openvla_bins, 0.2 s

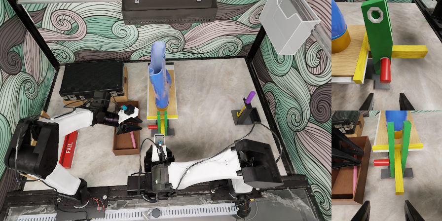R -29 142 739, -9 -50 86, 100 -1 9, 43. L -113 61 836, 89 22 39, 3 84 -53, 31. Camera 853, -1 -52 -85

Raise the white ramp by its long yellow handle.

128 129 134 128 128 128 116 128 128 128 128 128 128 82
